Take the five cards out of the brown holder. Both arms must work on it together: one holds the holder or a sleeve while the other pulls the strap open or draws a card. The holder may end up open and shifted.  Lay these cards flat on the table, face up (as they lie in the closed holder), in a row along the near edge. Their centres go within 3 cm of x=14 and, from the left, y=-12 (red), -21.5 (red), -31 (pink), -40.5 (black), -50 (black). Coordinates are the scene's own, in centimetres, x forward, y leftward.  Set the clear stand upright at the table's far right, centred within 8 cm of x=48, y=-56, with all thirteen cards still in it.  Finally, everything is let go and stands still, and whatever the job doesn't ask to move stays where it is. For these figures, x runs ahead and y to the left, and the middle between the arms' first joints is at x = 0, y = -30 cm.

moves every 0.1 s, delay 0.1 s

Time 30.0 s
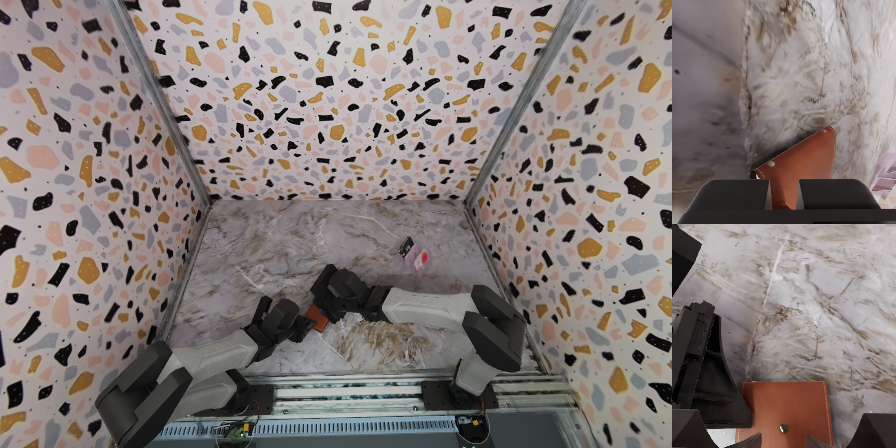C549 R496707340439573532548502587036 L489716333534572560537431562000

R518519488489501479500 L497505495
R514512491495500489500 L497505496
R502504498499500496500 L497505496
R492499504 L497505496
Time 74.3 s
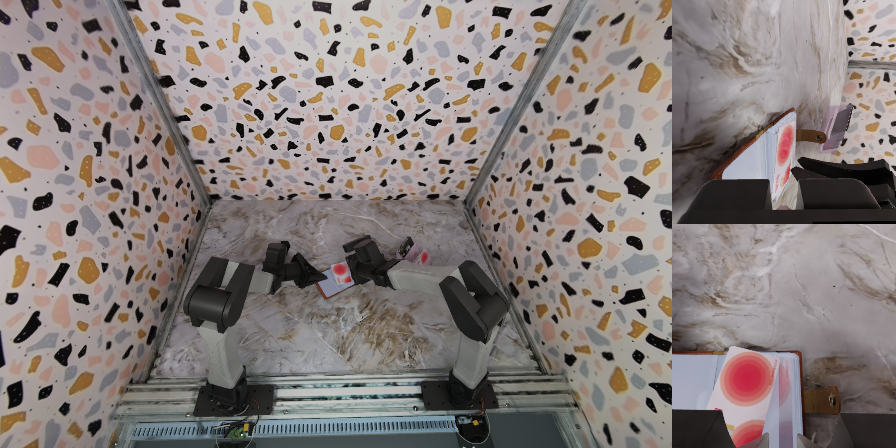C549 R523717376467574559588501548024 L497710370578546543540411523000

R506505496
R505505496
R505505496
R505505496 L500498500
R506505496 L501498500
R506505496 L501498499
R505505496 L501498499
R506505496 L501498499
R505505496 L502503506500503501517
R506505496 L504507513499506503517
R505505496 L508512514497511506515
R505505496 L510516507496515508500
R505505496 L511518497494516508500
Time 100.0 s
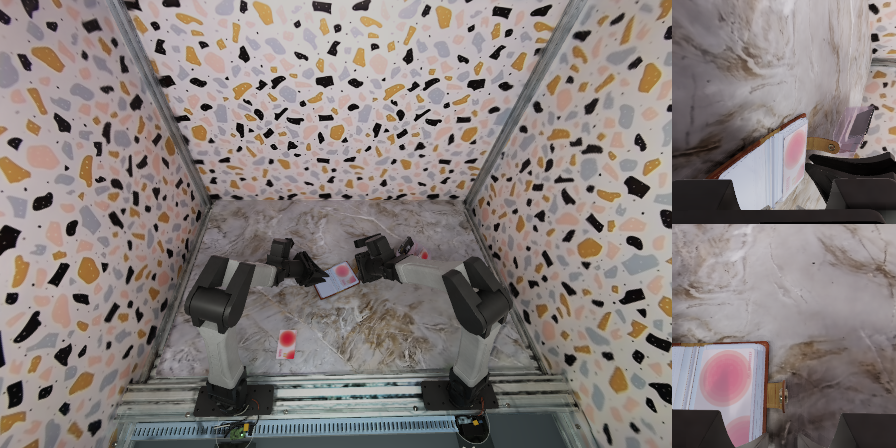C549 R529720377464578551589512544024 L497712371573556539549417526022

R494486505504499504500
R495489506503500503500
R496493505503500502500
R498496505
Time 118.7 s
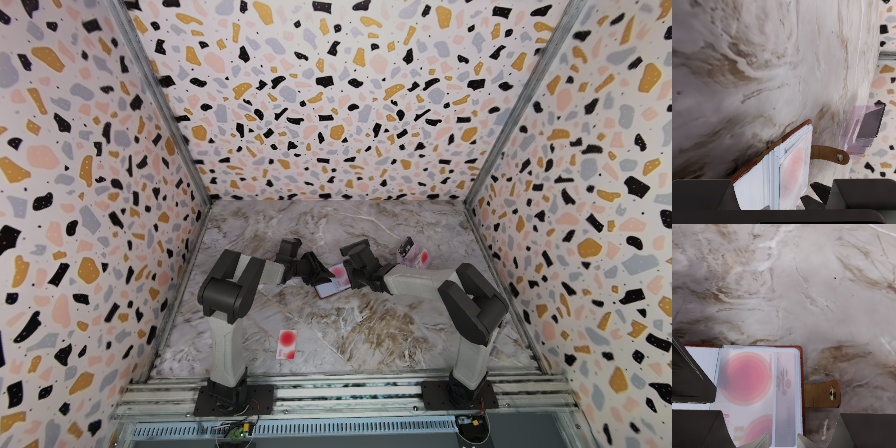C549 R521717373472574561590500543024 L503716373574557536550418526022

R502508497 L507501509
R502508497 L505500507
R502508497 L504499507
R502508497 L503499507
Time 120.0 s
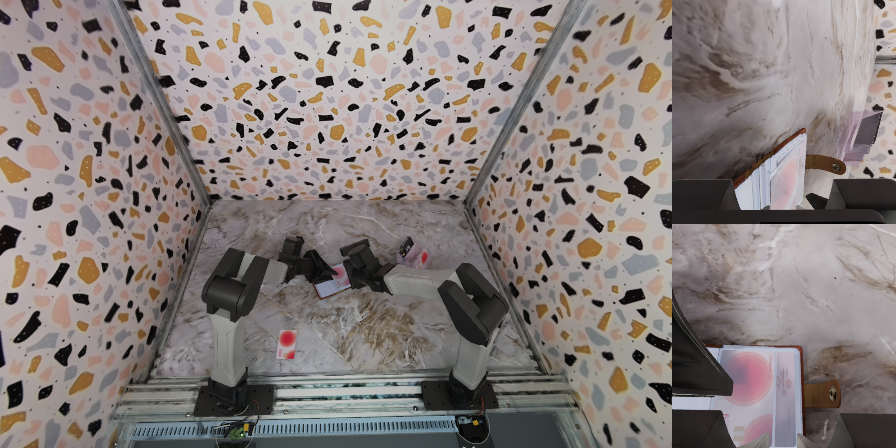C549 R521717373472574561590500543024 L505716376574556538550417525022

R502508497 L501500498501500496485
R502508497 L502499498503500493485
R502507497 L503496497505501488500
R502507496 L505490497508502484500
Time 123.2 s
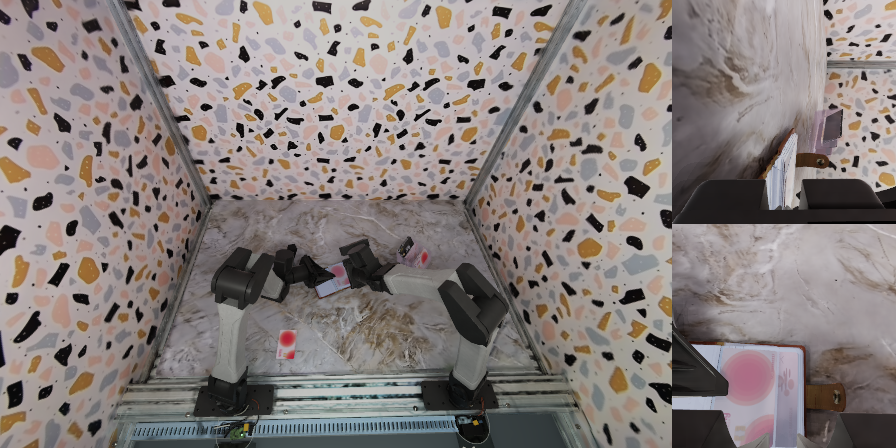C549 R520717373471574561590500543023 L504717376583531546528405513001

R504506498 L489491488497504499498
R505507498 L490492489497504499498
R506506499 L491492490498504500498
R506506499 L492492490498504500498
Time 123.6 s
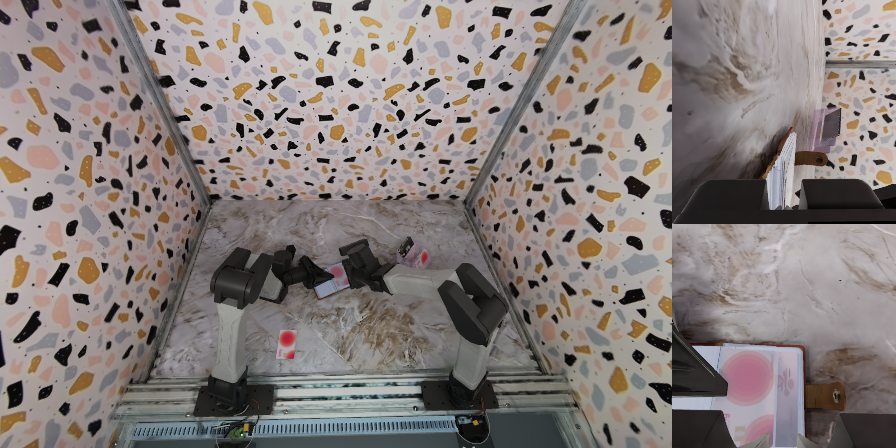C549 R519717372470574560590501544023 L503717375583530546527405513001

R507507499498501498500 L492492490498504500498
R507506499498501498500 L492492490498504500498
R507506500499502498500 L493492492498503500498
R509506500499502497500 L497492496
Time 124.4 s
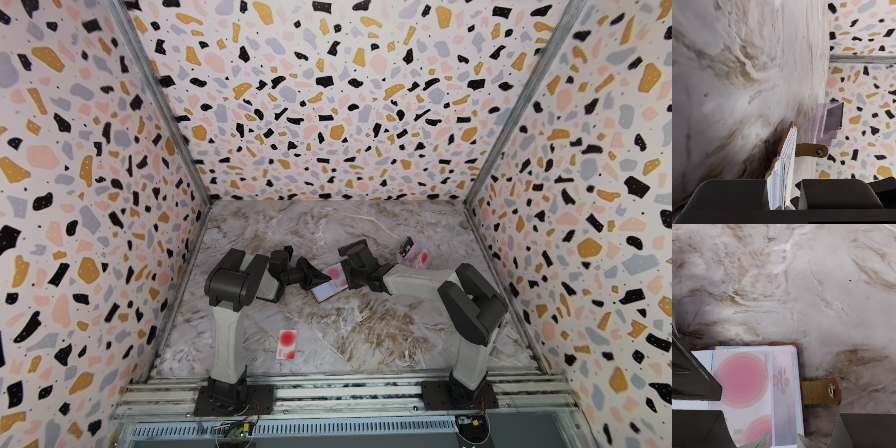C549 R518717371467574559589504546023 L501716372584532543529405515001

R513507502499503496500 L502495501
R513507502499503496500 L502496501
R513507502499503496500 L501496501
R513507502499503496500 L501496501
R513507502499503496500 L501496501
R513507502499503496500 L501496501
R513507502499503496500 L501496501
R513507502499503496500 L501497501
R513507502499503496500 L501497501
R513508502499503495500 L501497501
R513507502499503496500 L502497501
R513507502499503496500 L502497501
R513508502499503495500 L501498501
R513508502499503495500 L501498501
R513508502499503496500 L501498501
R513508502499503495500 L501498501
R513508502499503495500 L501498501
R513508502499503495500 L501498501
R514508502499503495500 L501498501
R514508501499503495500 L501498501
R514508501499503495500 L500499502
R514508501499503495500 L500499502
R511508500499503495500 L500499501501499499514
R509508498499503495500 L500500501501499499506
R507508496499503495500 L499501501500498500505
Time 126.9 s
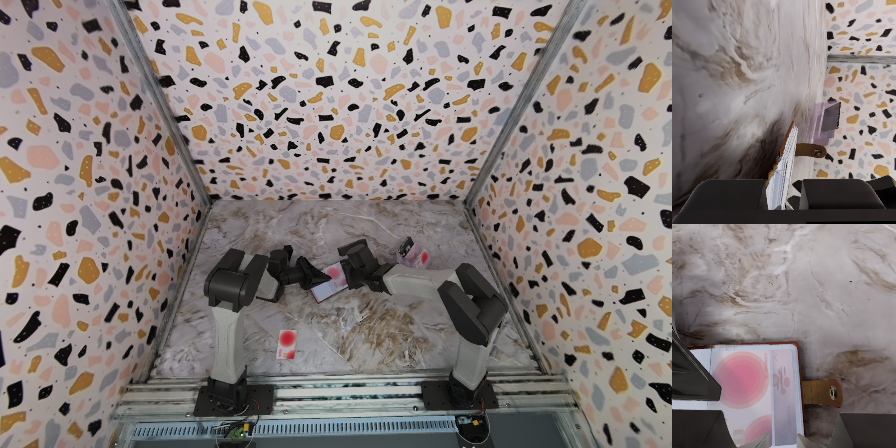C549 R517716372467574559589504546023 L501714373585530543527405514009

R506508496499503495500 L498507500499497502492
R507511494498503495500 L498507499499496501505
R508510495498502496500 L497509498499494502500
R508510495498502496500 L497509498498493502500
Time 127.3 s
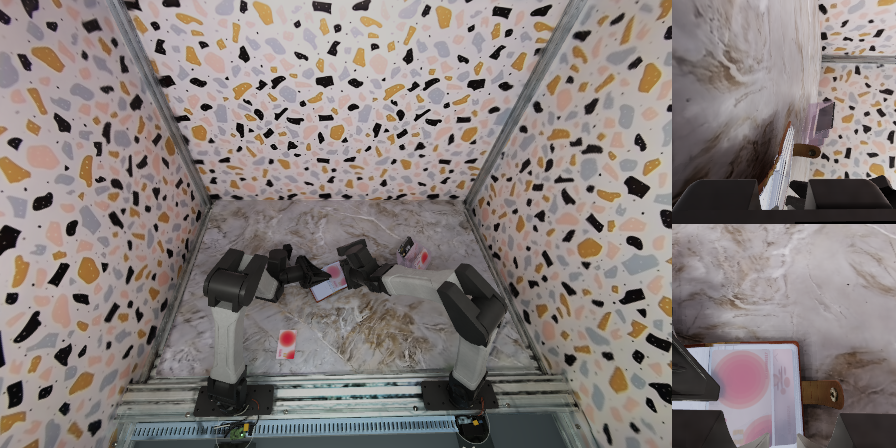C549 R517716372468573560589502545023 L500714373585529544526404513007

R508510495498502496500 L496510498498492502500
R509510496498502496500 L497509499498493502500
R509510496497502496500 L498509500498494502500
R509510496497502496500 L498509500498495503500
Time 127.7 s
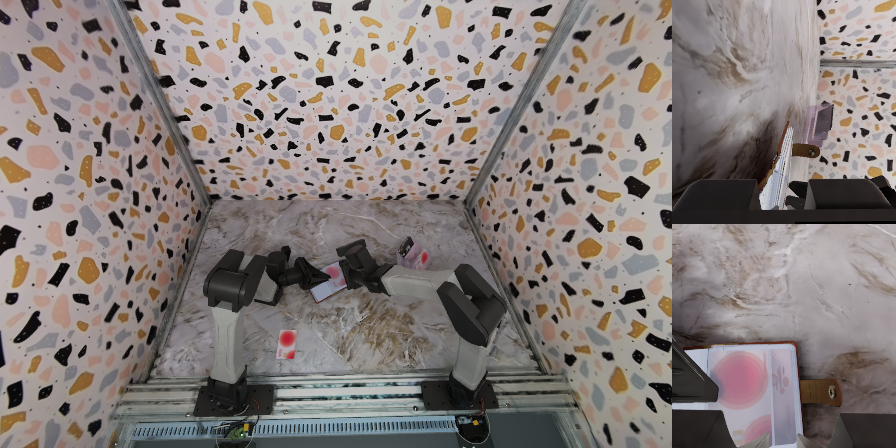C549 R517716371468573560589502545023 L500714372584528546525404514007

R509510496497502496500 L498509501498495503500
R509510496498502496500 L499509501498495503500
R509510496497502496500 L499509501498496503500
R509510496497502496500 L499508501498497503500
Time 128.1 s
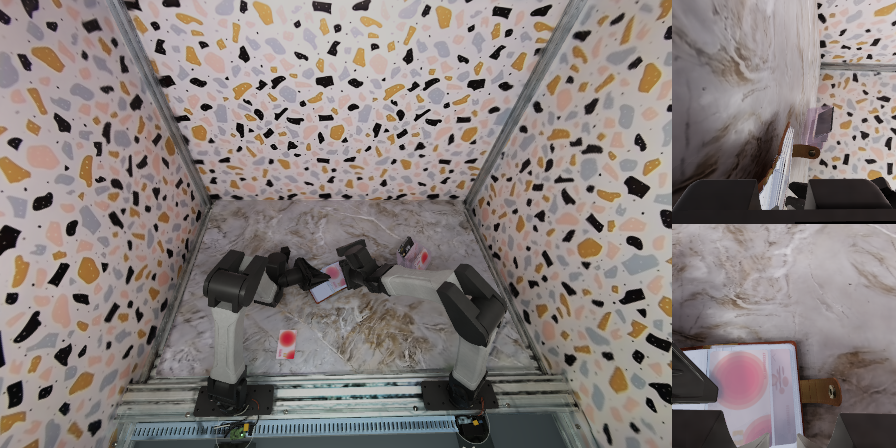C549 R517716371468573560589502545023 L500714372583529548524404515007

R509510496497502496500 L499508501499498502500
R509509496498502496500 L499508500
R509509496498502496500 L498507500
R509509496498502496500 L498506500
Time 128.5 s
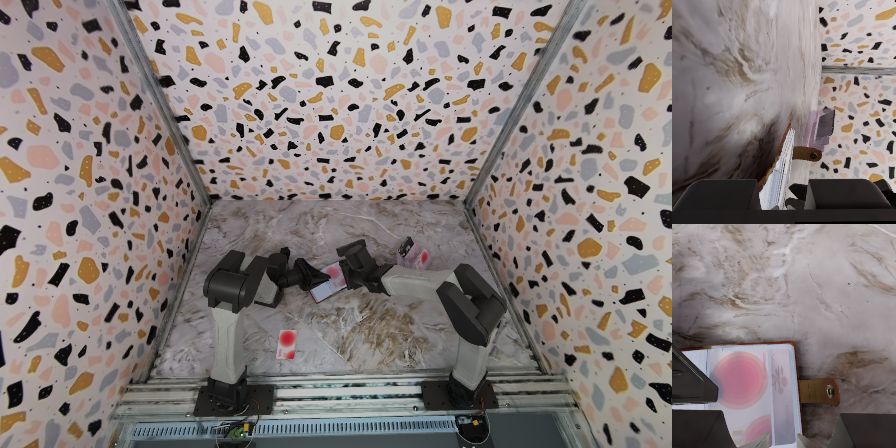C549 R517716372468573560590502544023 L500714372582529549525404515007

R509509496497502496500 L499506500
R509509496497502496500 L499506500
R509509496497501496500 L499506500
R509509496498501496500 L499505500
R509509496498502496500 L499505499
R510509496498502496500 L499505500
R509509496498502496500 L499505500
R509509496498501496500 L499505500
R509509496498501496500 L499504499
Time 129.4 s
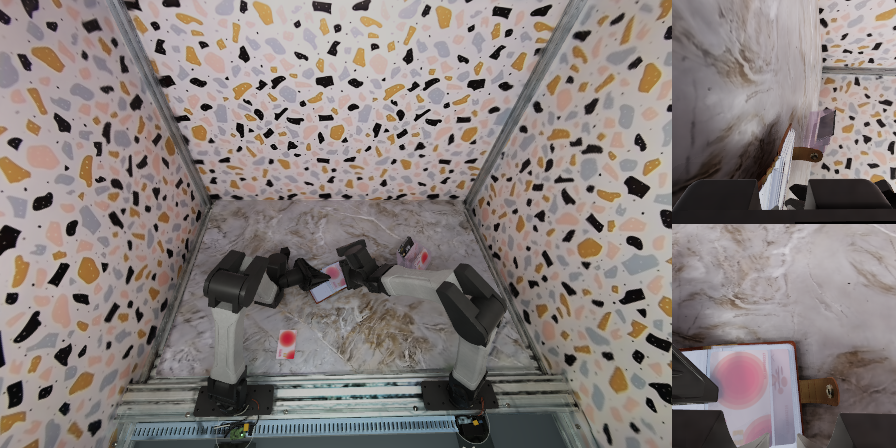C549 R517716372468573560590502544023 L500714373582530549525404515007

R509509496498501496500 L499504499
R509508495497501496500 L499503499
R509508496498501496500 L499503499
R509508495498501496500 L500502499
R509508495498501496500
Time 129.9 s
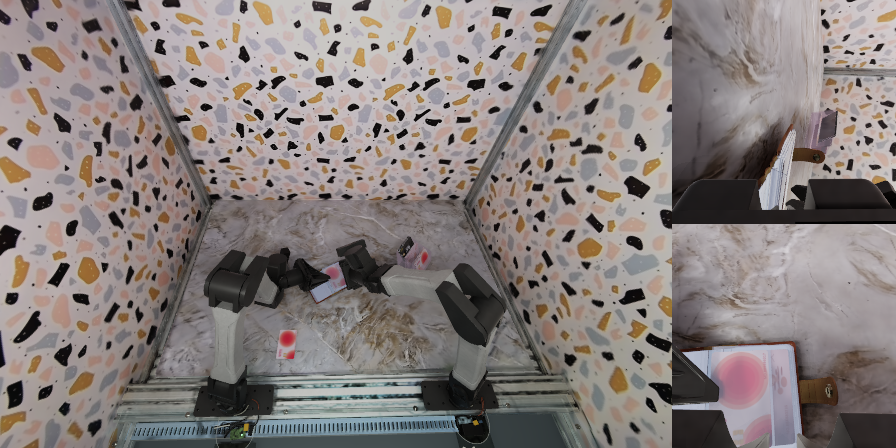C549 R517717372468573560590502544023 L500715373581530550526405515007

R509507495498501496500
R509507496498501497500
R509507496498501497500
R508507496498501497500
R508507496498501497500
R508507496498501497500
R508507496498501497500
R508506496498501497500
R508506496498501497500
R508506496498501496500
R507509496498501496500
R507511496498501497500 L500500499
R506511496498501497500 L500502499499501501500
R506512496498501497500 L500503499499501502500
R506512496498501497500 L499504499498501503500
R506512496498501497500 L498505498497500503500
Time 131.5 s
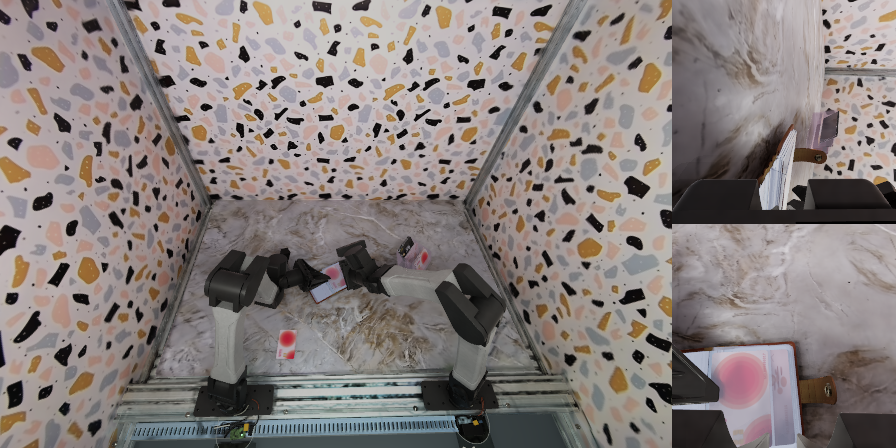C549 R517717372469573561590502544023 L499716373581530550526405515007

R506512496498500496500 L498505498496500503500
R506512496497500496500 L498504498496500502500
R506512496497500496500 L498504498496500502500
R506512495497500497500 L498504498496500502500
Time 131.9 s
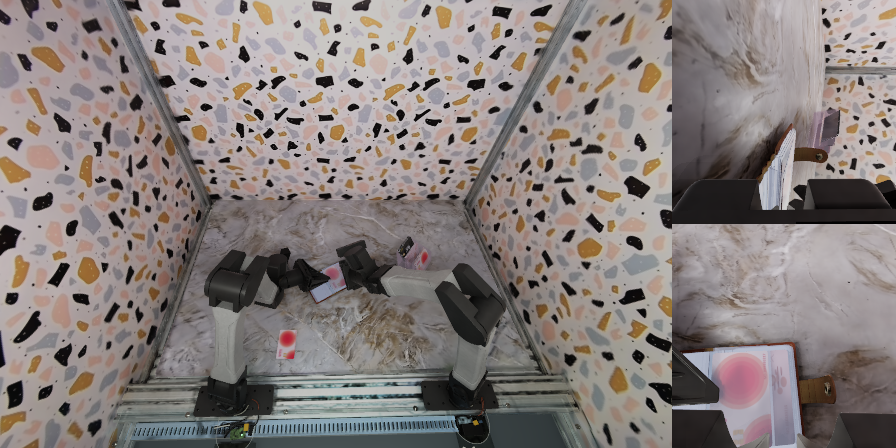C549 R517717372469573561590502544023 L499716373581531550527405514006

R506512495497500497500 L498504498496500502500
R506511495497500497500 L498504498495500502500
R506511495497500497500 L498503498495500502500
R507511495497500496500 L499502498496500501500
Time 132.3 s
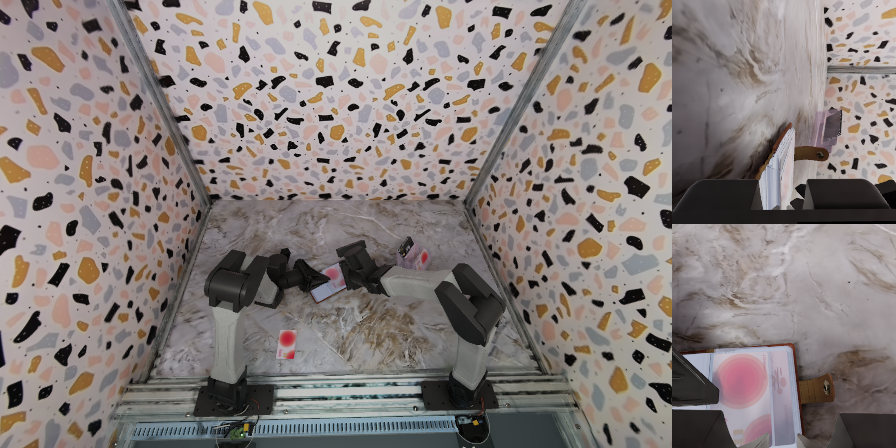C549 R516717372469573561590502544023 L499717372581532549528405515006

R507511495497500496500 L499501498497500501500
R507511495497500496500 L500501498
R507511495497500497500
R507511495497500497500
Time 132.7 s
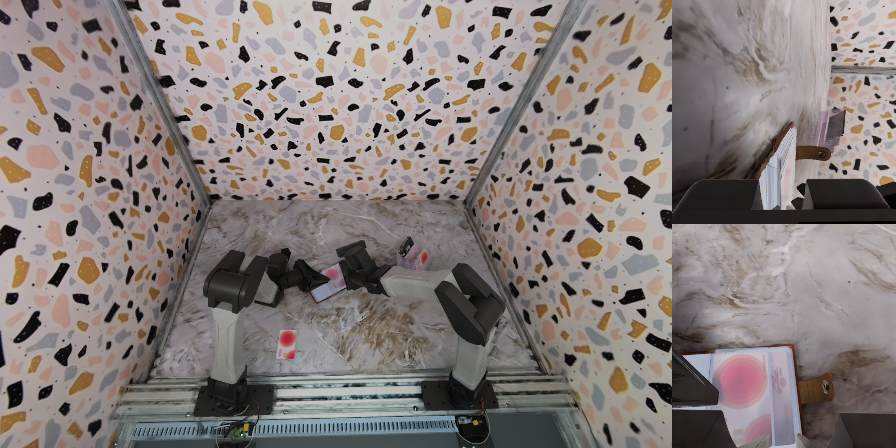C549 R516717372469573561590502544023 L499717372581534548529406517006

R507511495497500497500
R507510495497500497500
R507511495497500497500
R507511495497500496500 L499500500500500500494
R507510495497500496500 L499500500500500500494
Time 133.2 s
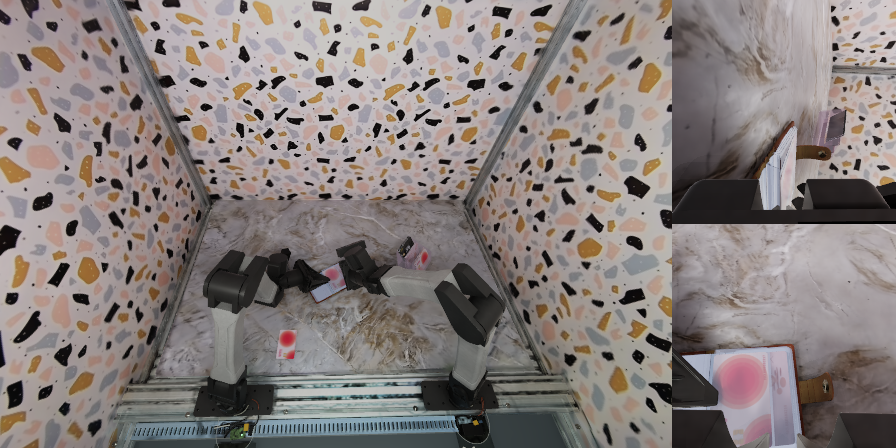C549 R516717372469573561590502544023 L499717372581535548529406518003

R508510496497500497500 L497496499
R509510497497500497500 L495495497
R509510497497500497500 L492495495
R510510498497500497500 L489494492
R510510498497500496500 L488494492
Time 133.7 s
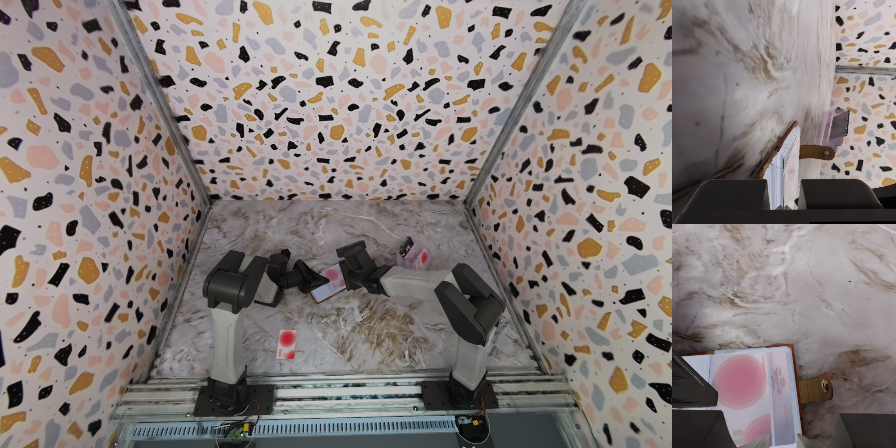C549 R516717371468573561590503544023 L499718371580536548530407519001

R510510498498501496500 L488493493
R510510498498501496500 L493494496
R510510498498501496500 L496495498
R510510498498501496500 L497495499
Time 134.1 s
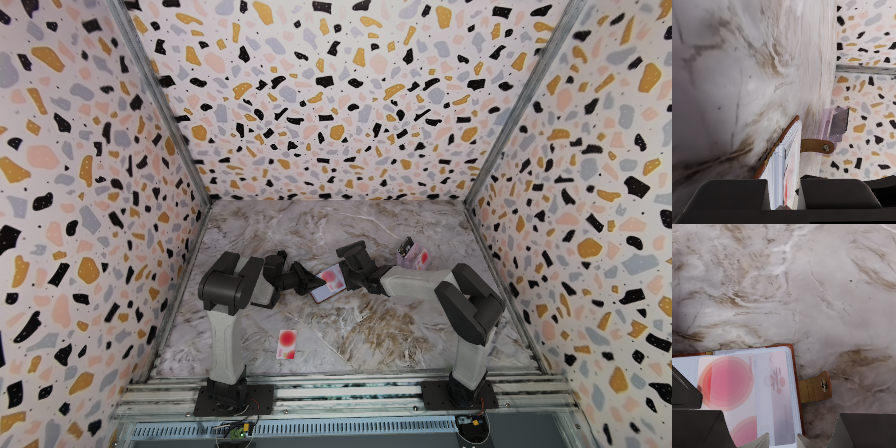C549 R516717371468573560590503544023 L496717369581536547530407520001

R511510498498501496500 L497495499503500499499
R510510498498501496500 L497495500503500499499
R511510498498501496500 L497495500503500499499
R510510498498501496500 L498495501503500499499
R510510498498501496500 L499495501503500500499
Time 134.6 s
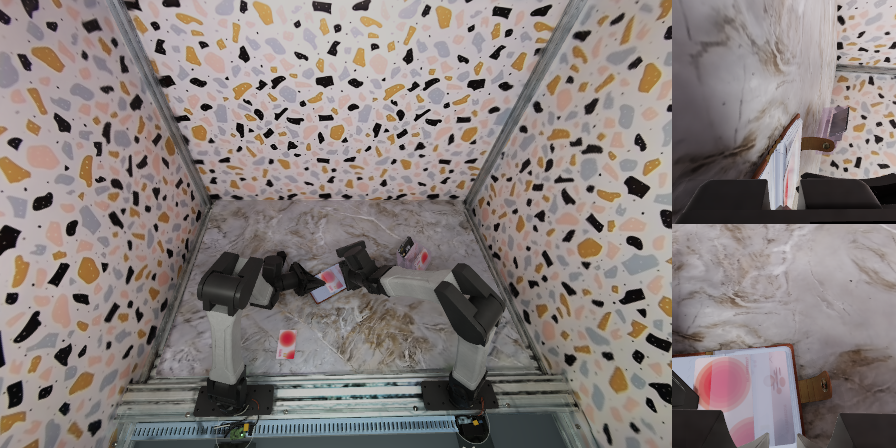C549 R516717371468573560590503544023 L495717368581536547529407520001

R511510498498501496500 L500495502503500500499
R511510498498501496500 L500496503503500500499
R510510498498501496500 L500497503
R510510498498501496500 L500497503
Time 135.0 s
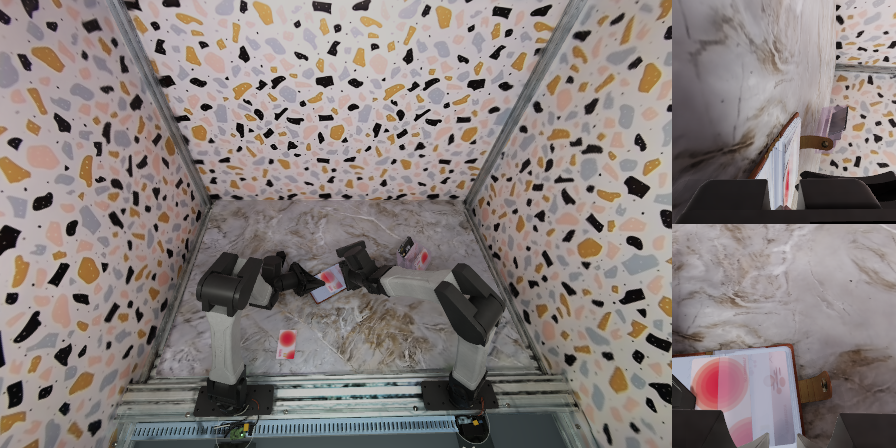C549 R516717371468573560590503544023 L495717368581535547530406520001

R511510498498501496500 L500497503
R510510498498501496500 L500497503
R510510498498501496500 L500497503
R511510498498501496500 L500497503
R510510498498501496500 L500498503
R510510498498501496500 L500498503
R511510498498501496500 L500498503
R510510498498501496500 L500498502
R510510498498501496500 L500499502
R510510498498501496500 L500499502
R510510498498501496500 L500499502
R510510498498501496500
R510510498498501496500
R511510498498501496500
R510510498498501496500
R510510498498501496500
R510510498498501496500 L501500502500499500514
R510510498498501496500 L502500503500499500508
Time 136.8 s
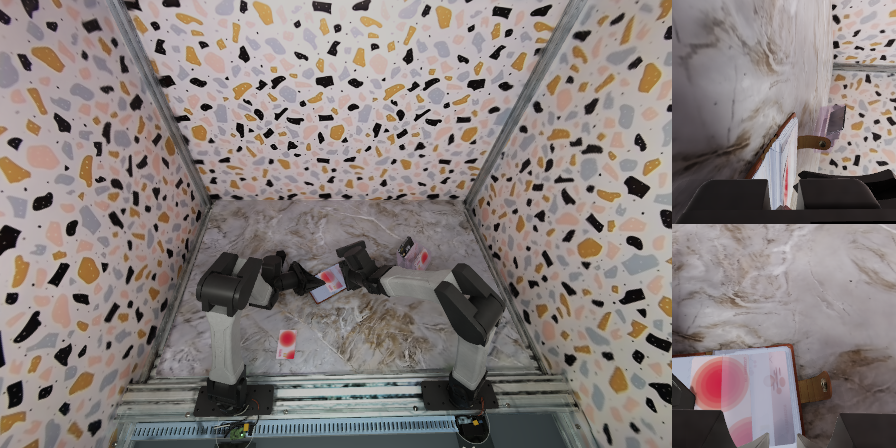C549 R516717371468573560590503544023 L495716369581534547529406518001

R510510498498501496500 L504500504500499500507
R510510498498501496500 L505503504499499500494
R510510498497501496500 L507503504498500500505
R511510498497501496500 L507505503
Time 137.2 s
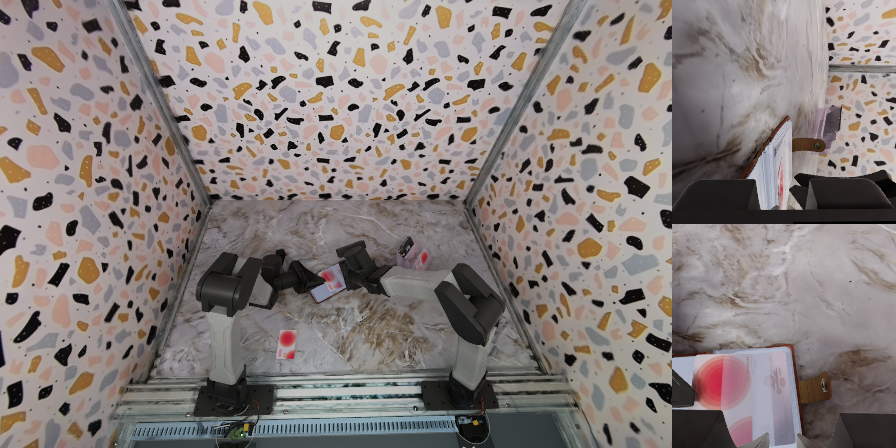C549 R516717371468573561590503544023 L495715370581533548529406516008

R510510498497501496500 L505506503
R510510498498501496500 L505506502497499500500
R510510498498501496500 L505508501496499500500
R510510498497501496500 L505508501496499500500
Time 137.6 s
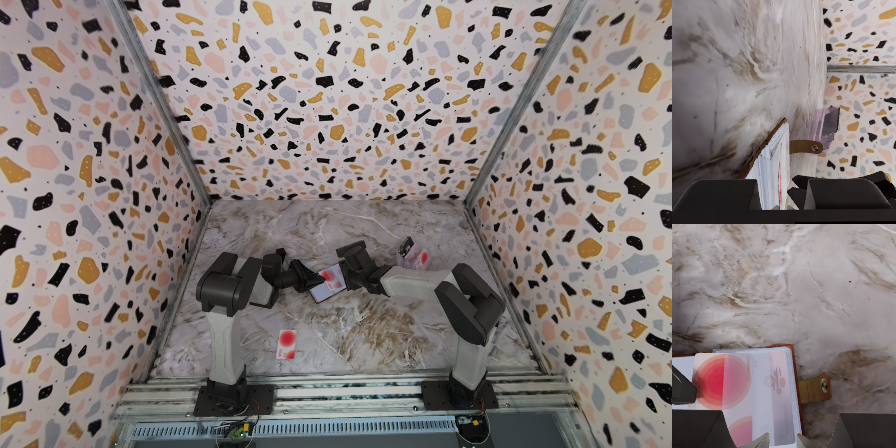C549 R516717371468573561590503544023 L496714370581532549529405515007

R510510498497501496500 L505508501497499501500
R510510498497501496500 L504508501497499501500
R510510498498501496500 L503508500497500501500
R510510498498500496500 L502508498497500500500
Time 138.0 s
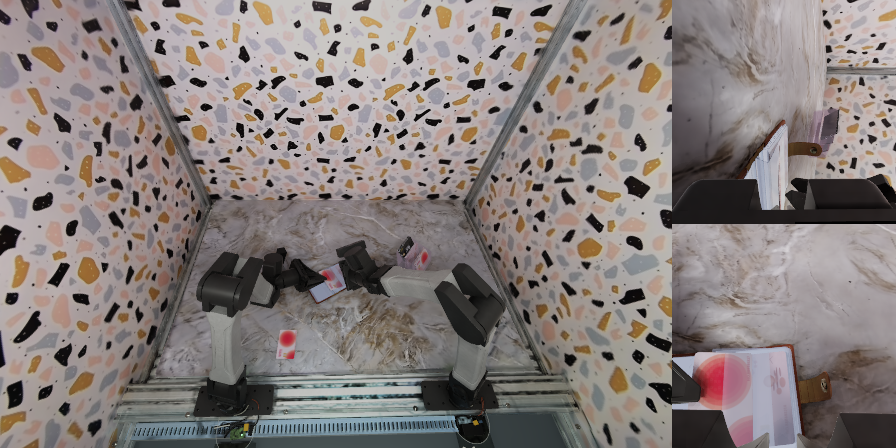C549 R516717371468573561590503544023 L496714371581532549529405515007

R510510498497501496500 L500508497497500501500
R510511498497501496500 L500507496
R510511498497500496500 L499505496
R510510498497500496500 L499504496
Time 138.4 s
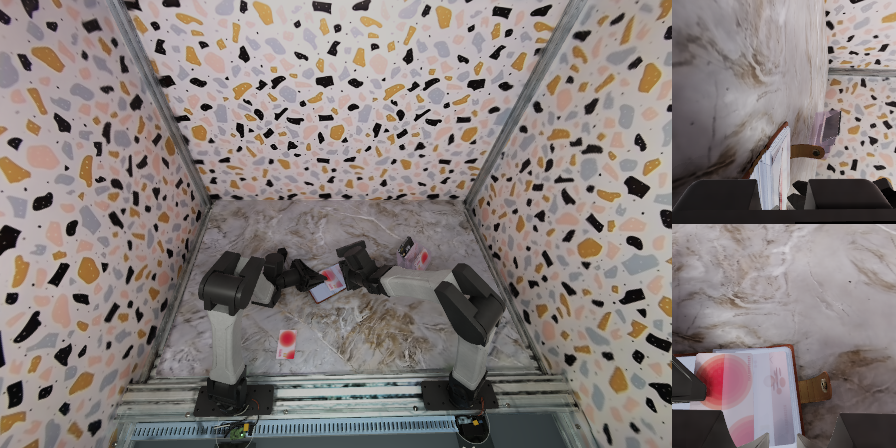C549 R516717371468573561590503544023 L497715372580533550529406517007

R510510498497501496500 L499504496
R510510498497501496500 L499504496
R510510498497500496500 L499504496
R510510498498500497500 L499504497
R510510498498500497500 L499504496
R510510498497500496500 L499503497
R510511498497500496500 L500502497
R510510498497501496500 L500502497
R510510498497501496500 L500501498
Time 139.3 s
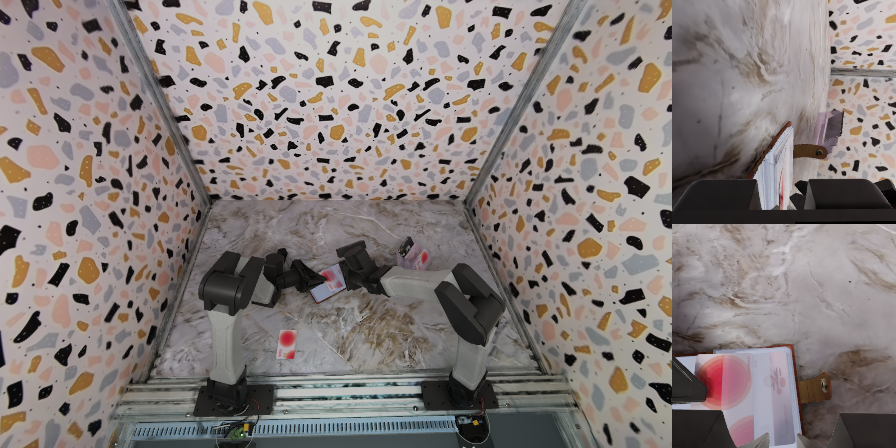C549 R516717371468573561590503544023 L497716371580534549529406517007

R510510498497500496500 L500501498
R510510498497501496500 L500501498
R510510498497501496500 L500501498
R510510498497501496500 L500501498
R510510498498501497500 L500501498
R509509499498500497500
R510510498497500496500
R510510498497501496500
R510510498497501496500
R510510498497500496500
R510510498497500496500 L500499499500501499492
R510510498498501496500 L500499500500501499493
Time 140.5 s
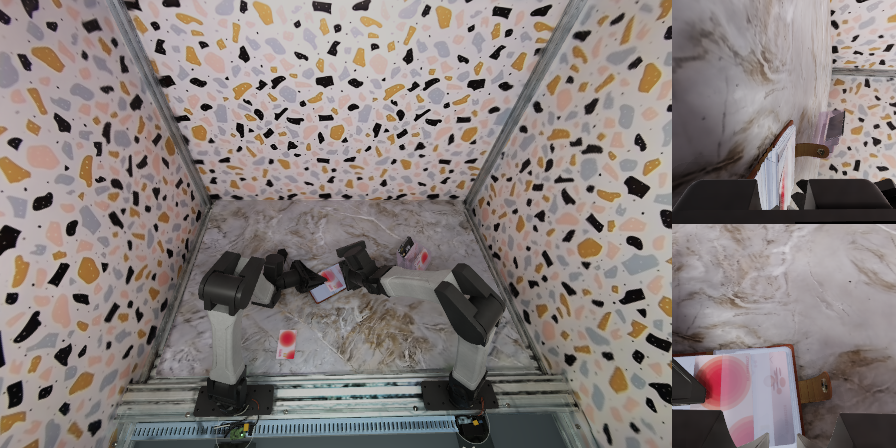C549 R516717371468573561590503544023 L497716371580535549529406518004

R510510498498501496500 L497496498
R510510498497500496500 L493495496
R510510498497500496500 L488494493
R510510498497500496500 L485492489
R510510498497500496500 L482489488
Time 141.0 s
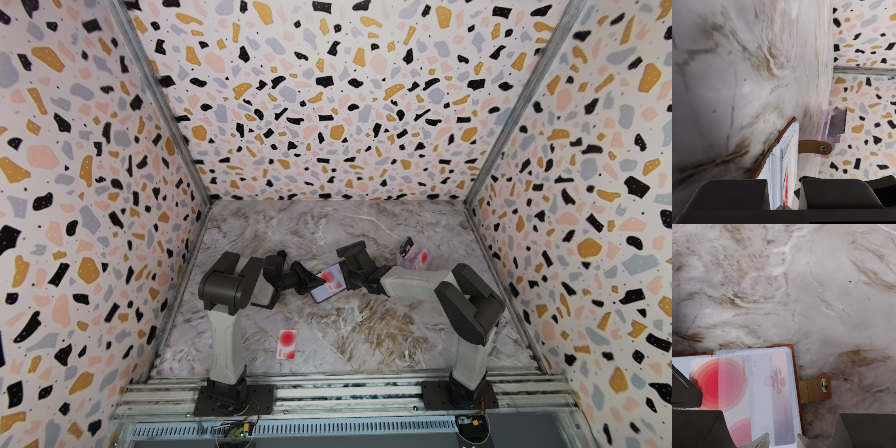C549 R516717371468573561590503544023 L496717369581535548529406519001

R510510498497501496500 L481486488
R510510498497501496500 L483485491500500503498
R510509498498501496500 L484484492498500506499
R510509499498500496500 L487482495496500511499
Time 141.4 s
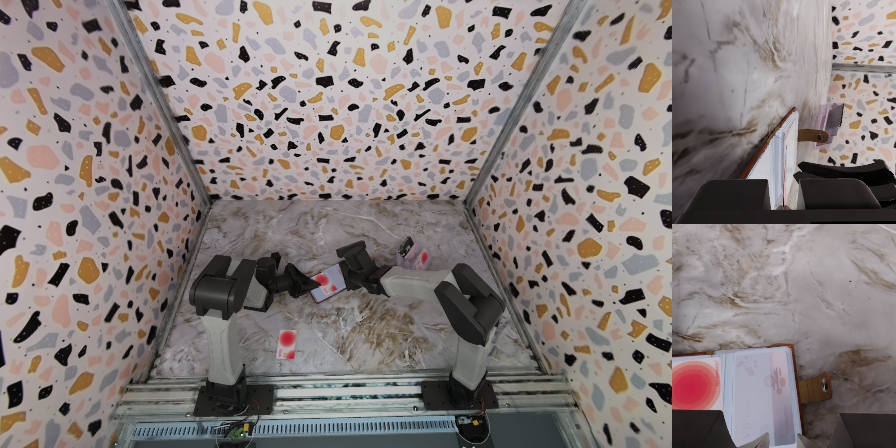C549 R516718371468573561590503544023 L491714366581535547529406519000

R510509498498500496500 L488483495493500514500
R510510498497500496500 L490489499493499512500
R510510498497500496500 L492495504496497509500
R510510498497500496500 L493500504497497507500
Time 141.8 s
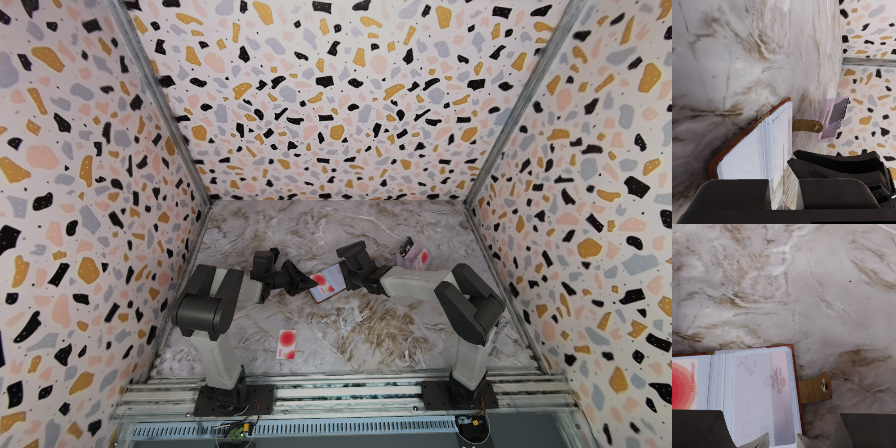C549 R516718371468573561590503544023 L489709363579543543537410522000

R510509498497500496500 L494500505499497505500
R510509498497501496500 L494496508501497504500
R510509498498500496500 L495493511503496503500
R510509499498500497500 L496492511504497503500
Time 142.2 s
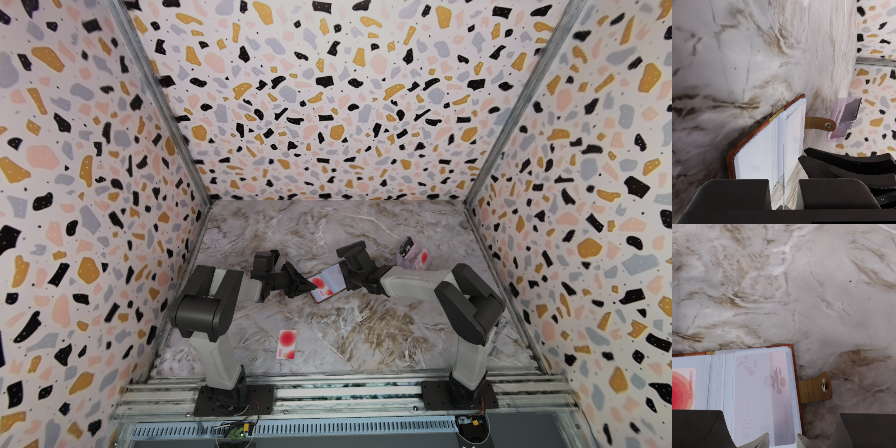C549 R516718371468573561590503544023 L488711362577549541540413527000

R510509499498500497500 L497491510504498502500
R510510498497500496500 L498493507503499501500
R510510497497500496500 L499498503
R510510498497500496500
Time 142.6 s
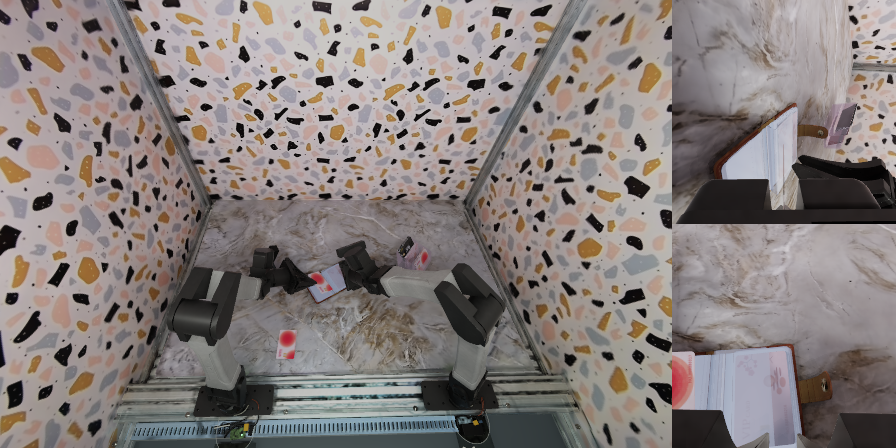C549 R516718371468573561590503544023 L488709364576548544542412524000

R510510498497500496500 L499502499
R510509498497500496500 L499502499
R510509498497500496500 L499502499
R510509498498500496500 L500502498
R510509498498501496500 L501501498
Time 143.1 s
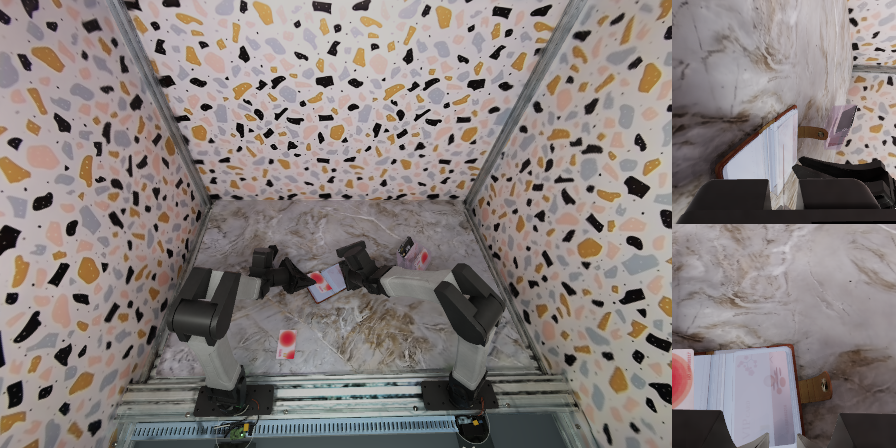C549 R516718371468573561590503544023 L488709365575548545542412524000

R510509498498500496500 L501501498
R510510498497500496500 L501501498
R510510498497501496500 L501501498
R510510498497500496500 L500501498
R504507497497500496492 L498494487499505500500
R498504496498500496492 L497486476499511501500
R497504496498501496495 L497483457499518502500
R499503497498501497505 L499483443499523502500
R498504496498500498500 L502490433499527502500
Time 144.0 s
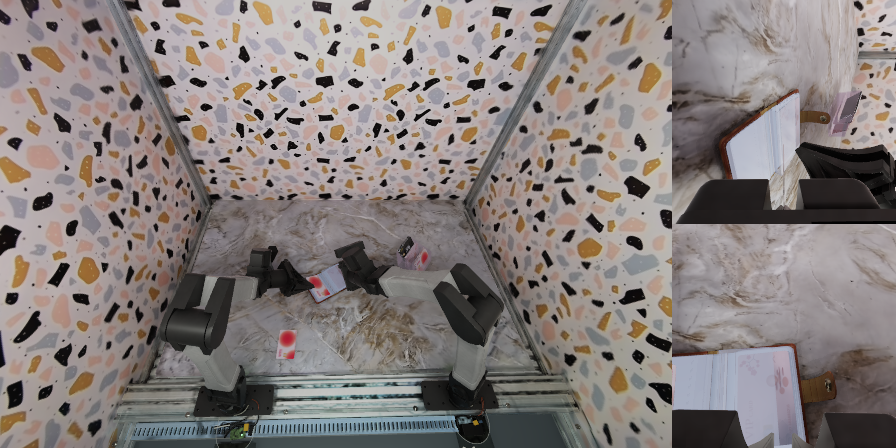C549 R516717371470573561590501543015 L486706358577551538546414521000

R496504496 L503499426497529502500
R494504498496500503500 L504508423495529503500
R491503499494500506500 L505514420494529503500
R491503500492500511500 L504518426495522501500
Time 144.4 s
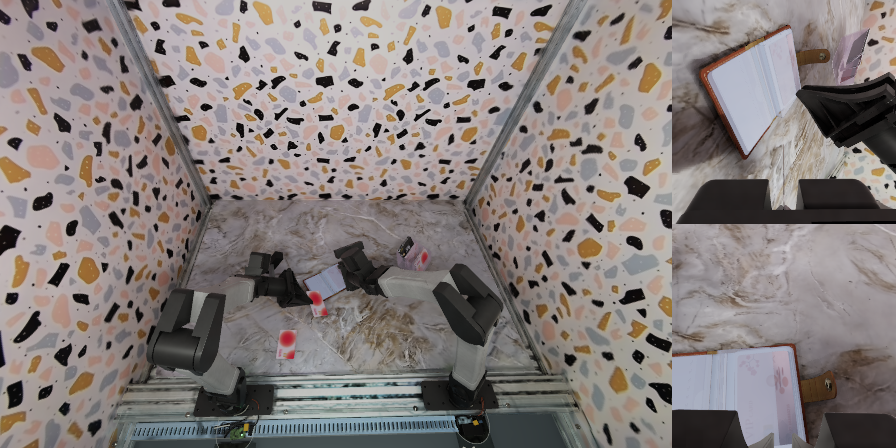C549 R516717371471573561591501542015 L487705339582555516555417506000

R491503499490499514500 L502520434496515500500
R490503499488498518500 L500519450498509499500
R491502500488498520500 L502517464500505498500
R492501501490499520500 L503513479502503497500
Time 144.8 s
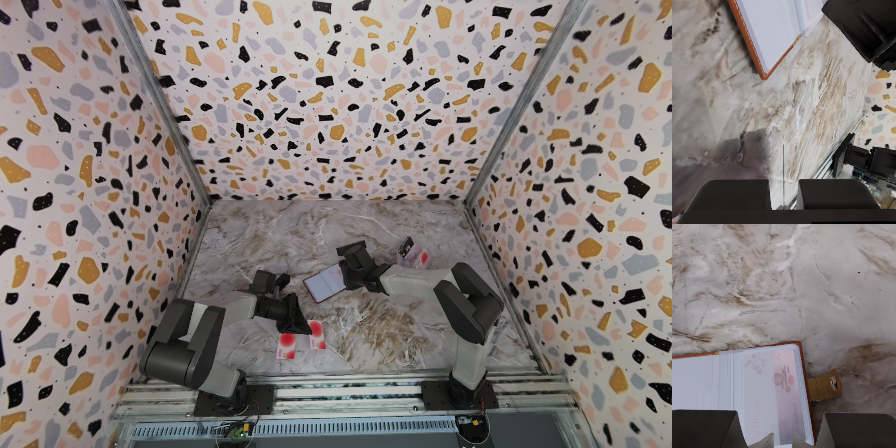C549 R515718370463575555590514542015 L486712321582558502558418506000

R491501501491499520500 L504509488504502497500
R491501501492499520500 L505503497504501496500
R491500501492499519500 L505500501504501496500
R489501500494499517500 L504499501503501497500
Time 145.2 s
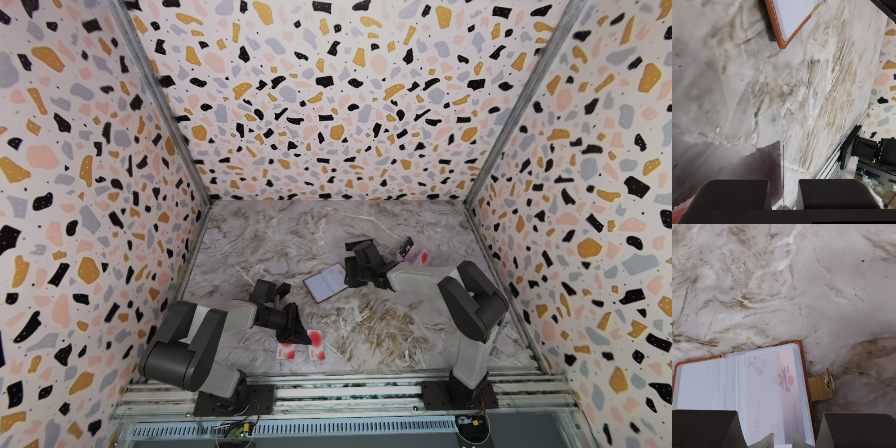C549 R515717370452573549587531539015 L486715318582557502557418504000

R488501499495499514500 L504499499502501498500
R487499499496499513500 L503499498
R486499499496499513500 L503500498
R484496498496498514500 L503500498
